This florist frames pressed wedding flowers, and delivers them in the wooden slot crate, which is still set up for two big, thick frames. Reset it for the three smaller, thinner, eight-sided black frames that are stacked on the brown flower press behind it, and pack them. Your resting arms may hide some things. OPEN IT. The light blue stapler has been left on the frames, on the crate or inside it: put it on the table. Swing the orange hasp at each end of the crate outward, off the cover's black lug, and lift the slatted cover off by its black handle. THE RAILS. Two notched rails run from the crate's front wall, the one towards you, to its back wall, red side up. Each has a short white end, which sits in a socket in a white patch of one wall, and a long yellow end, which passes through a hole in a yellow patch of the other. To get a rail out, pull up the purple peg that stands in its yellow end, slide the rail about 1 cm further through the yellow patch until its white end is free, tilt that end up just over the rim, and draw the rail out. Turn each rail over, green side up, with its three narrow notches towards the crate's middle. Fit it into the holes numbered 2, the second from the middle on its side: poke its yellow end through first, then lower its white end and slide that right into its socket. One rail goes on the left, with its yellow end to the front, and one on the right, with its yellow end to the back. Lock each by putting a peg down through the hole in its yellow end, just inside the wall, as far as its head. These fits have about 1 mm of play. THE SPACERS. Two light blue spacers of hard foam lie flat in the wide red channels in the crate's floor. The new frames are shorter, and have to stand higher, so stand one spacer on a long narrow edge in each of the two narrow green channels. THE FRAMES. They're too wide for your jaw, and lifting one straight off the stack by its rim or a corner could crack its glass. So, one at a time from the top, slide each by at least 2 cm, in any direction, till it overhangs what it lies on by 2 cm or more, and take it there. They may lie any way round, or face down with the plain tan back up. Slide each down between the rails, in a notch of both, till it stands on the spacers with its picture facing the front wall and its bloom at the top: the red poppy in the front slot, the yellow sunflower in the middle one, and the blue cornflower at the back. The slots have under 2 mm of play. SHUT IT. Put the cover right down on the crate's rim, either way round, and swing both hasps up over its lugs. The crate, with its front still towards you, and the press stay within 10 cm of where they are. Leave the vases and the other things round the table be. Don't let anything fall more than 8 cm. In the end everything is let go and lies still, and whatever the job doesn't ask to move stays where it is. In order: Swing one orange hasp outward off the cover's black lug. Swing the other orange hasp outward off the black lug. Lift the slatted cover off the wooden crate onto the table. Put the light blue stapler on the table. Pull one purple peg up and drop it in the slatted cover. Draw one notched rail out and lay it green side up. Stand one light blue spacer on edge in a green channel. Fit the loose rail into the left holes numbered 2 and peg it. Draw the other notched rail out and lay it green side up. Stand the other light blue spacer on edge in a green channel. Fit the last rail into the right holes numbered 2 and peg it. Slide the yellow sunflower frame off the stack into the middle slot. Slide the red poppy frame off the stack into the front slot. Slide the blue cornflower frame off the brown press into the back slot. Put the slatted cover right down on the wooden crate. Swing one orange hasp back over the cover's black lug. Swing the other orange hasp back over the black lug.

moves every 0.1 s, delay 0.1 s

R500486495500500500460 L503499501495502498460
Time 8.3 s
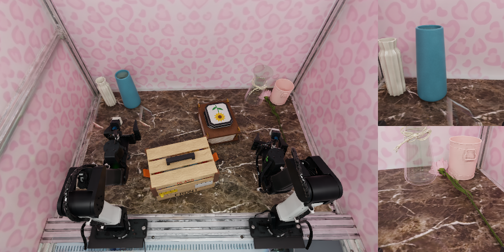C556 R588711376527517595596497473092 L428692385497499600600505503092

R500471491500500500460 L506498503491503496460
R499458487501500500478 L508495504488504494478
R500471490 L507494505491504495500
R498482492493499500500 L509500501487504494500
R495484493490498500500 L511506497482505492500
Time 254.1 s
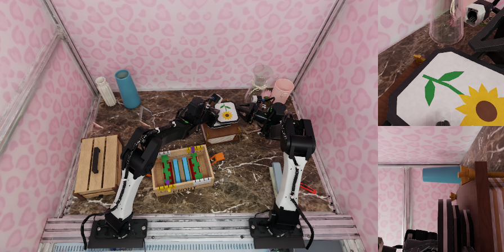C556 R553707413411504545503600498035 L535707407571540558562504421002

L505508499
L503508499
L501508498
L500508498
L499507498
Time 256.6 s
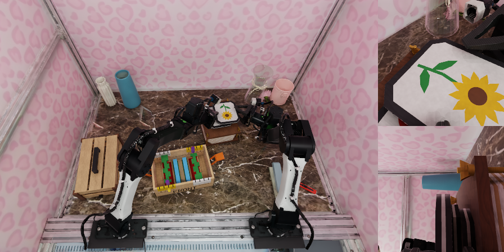C556 R550707412415504552503600497035 L532707404572544554560501420002

R503501501 L488482505503498499500
R503501501 L493482506504499498500
R502501501 L500478505506500497500
L506472505508501495500
L508472504508501495500
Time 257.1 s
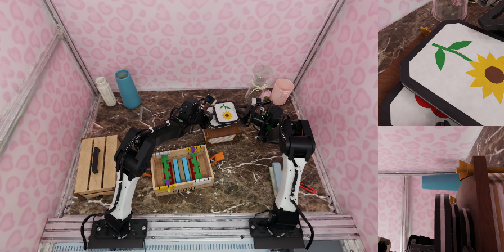C556 R550707412415504552503600497035 L526709404569549554562500421002

L508475504507501495500
L507481504506501496500
L505487503504500497500
L504491503503500498500
L503494502
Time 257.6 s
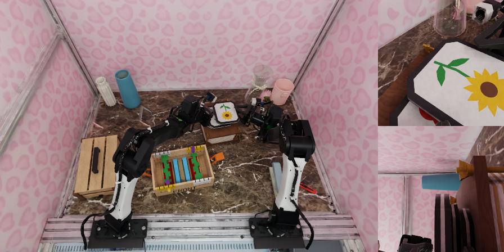C556 R550707412415504552503600497035 L527704405570543556562502421002

L502496501
hold
hold
hold
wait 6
R500501500500500500464
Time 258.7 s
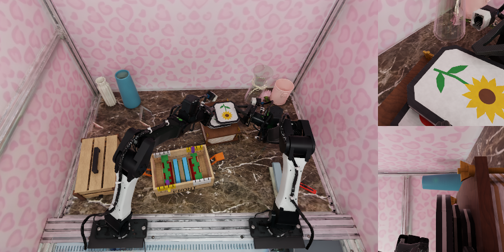C556 R550707412415504552503600497035 L528702405571542557562503421002

R500501500500500500464
R500501500500500500486
R500501500500500500488
R500501500501500500488
R500501500501500500488
R503494500 L486499494
R505486501 L473497488
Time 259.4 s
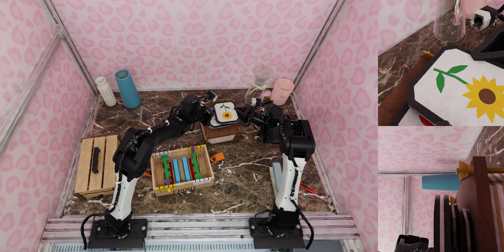C556 R550707412415504552503600497012 L528702405571542557562503421002

R506471501 L461495483
R508457501 L456492484
R508457500 L467495492
R500447500503502500490 L471497492500500499500
R491445499503503500490 L473499489500499499500
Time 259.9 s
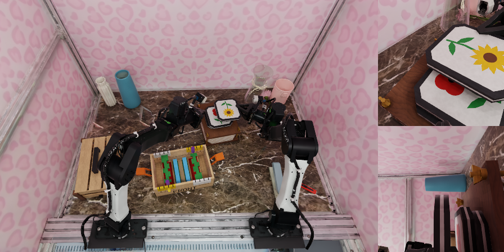C556 R552702413415505553502600495012 L516698400570542558563503423002

R489451499502503500490 L473502487
R478456499502507500490 L471496490499495498540
R467463498501510500490 L471491492499492496540
R463468498500512501490 L471493492498490495522
R463470493500515501490 L470492493497487494500
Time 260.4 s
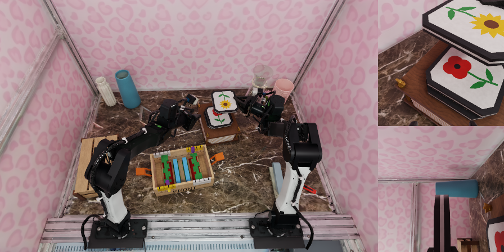C556 R544688413418504557503600496012 L507694395568540561566501425042

R467471491500518501490 L470492494497484492500
R472472490500520501490 L470494494497483492500
R474470486501522501490 L470495493497481491500
R477470482502523501490 L470494493497480490500
R483473481502522501490 L473496494497482490500
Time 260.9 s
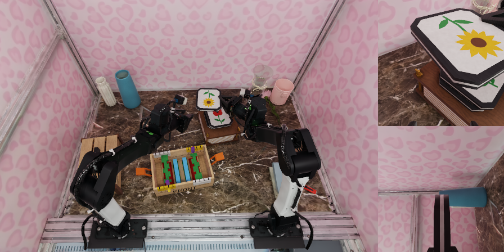C556 R527682409429507570503600494012 L497688390560536572578493438043

R488473477502523502490 L474496493497482488500
R493474473502525502490 L474497492497482487500
R498477474502523502490 L477500492497484488500
R502476469502523502490 L480499491497484487500
R508477466502525502490 L481499490498483486500
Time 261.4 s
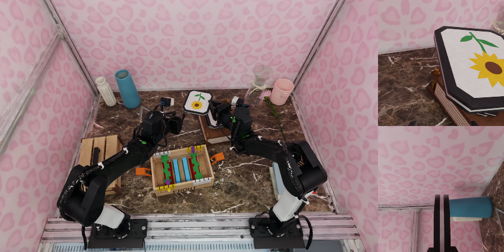C556 R516676398447508585503600493012 L488682386548528583588479457043

R511481466502523502490 L483502490498485488500
R514482463502523502490 L483502490498485487500
R520484462502523502490 L483501491498485486500
R520487461501522501490 L483503491498485486500
R519487474502517502490 L484502488498484483500
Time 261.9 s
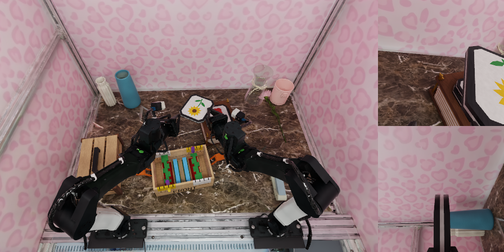C556 R516673385465508593504600493012 L484679381539523589589466470043

R519490488502513502490 L484502486498483480500
R517494496501509502490 L486502485498483478500
R513495496501505501490 L486501485499483476500
R510494496501503502490 L489501485499484475500
R508494496502502502490 L492502485499484474500
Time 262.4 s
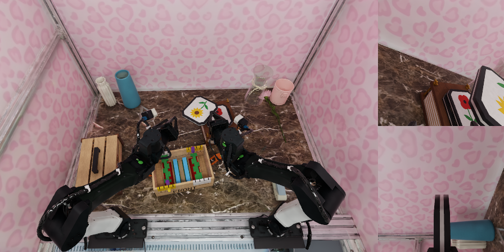C556 R518672381476508597503600493012 L482676375529514595581444484043

R506493496 L496502484498485473500
R504494498 L498503484498486473500
R501495499 L500504483498487472500
R500496500 L503505483498488472500
R500497500 L508506481498490472500
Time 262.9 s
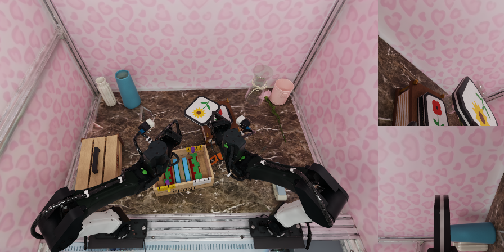C556 R520671380478507597502600494012 L485671367520506598559420492043

R500498500 L511507480497491472500
R499498500 L516511479496492473500
L520513478495493474500
L524512476495494475500
L524507477496494476500
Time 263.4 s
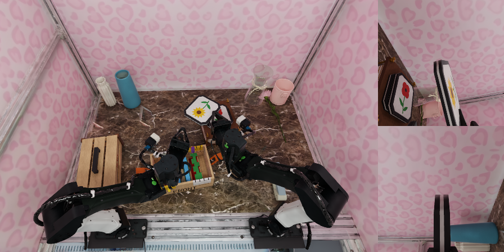C556 R520670380478506597501600495012 L495670356518501598528404496043

L518504483497494480500
L515505493497495483500
L515508501498496486500
L513509504498497491500
L509510509498498496500
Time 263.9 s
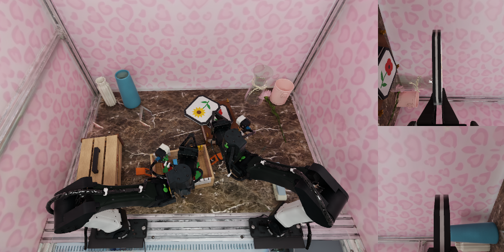C556 R520670380478506597501600495012 L504668351515500599503400499043

L504508513
L503509515
L503511516
L505513515499500503500
L506512514499500503500
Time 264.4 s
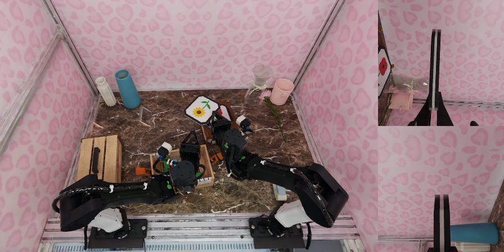C556 R520670380478506597501600495012 L505668354513499599498400499043

L506512514499501503500
L505511514499501503500
L505511511499501503500
L505511508498501504500
L505512506498501504500
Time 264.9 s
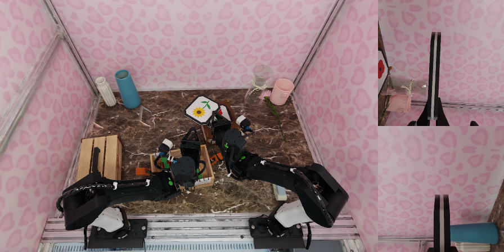C556 R520670380478506597501600495012 L505667357513498599497400499043

L504512505498501504500
L503514505498500505500
L503514505498500505500
L502513504498500504500
L501509503499500503500
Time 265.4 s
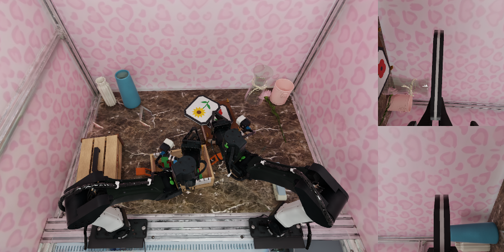C556 R520670380478506597501600495012 L506669358513500599499400500043

L501505501
L500503501
hold
hold
hold
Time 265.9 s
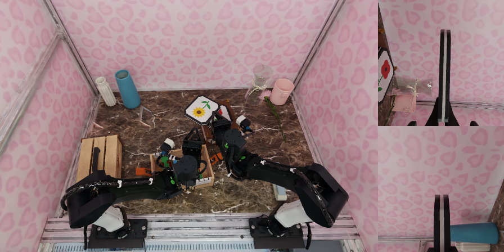C556 R520670380478506597501600495012 L506670358514500599500400500043

L501500509
L502500517
L504499521
L505497514
L506496511
L506496510
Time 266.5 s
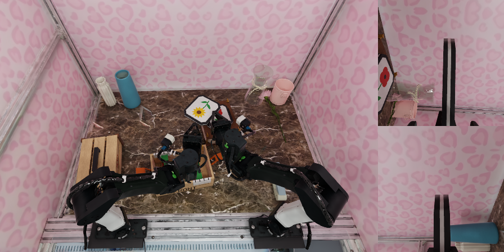C556 R520670380478506597501600495012 L506671365512501599501400501043

L505496511
L504496510501501500500
L504497509
L504497509
L504496509
